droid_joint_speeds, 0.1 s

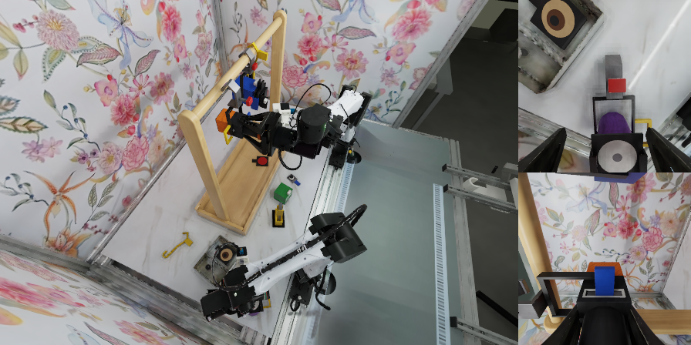R joints 74 119 130 -13 75 90, 293 126 463, 100 -2 -1, -1 -3 -100, 46. L joints 45 82 54 -65 9 105, 172 439 90, 8 -14 -99, -87 -50 0, 90. Camera 92 508 883, 22 -52 -83, -92 -38 -1

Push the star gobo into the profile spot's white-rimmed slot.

[0.00, 0.00, 0.00, 0.00, 0.00, 0.00, 0.66, 0.00, 0.00, 0.00, 0.00, 0.00, 0.00, 0.03]
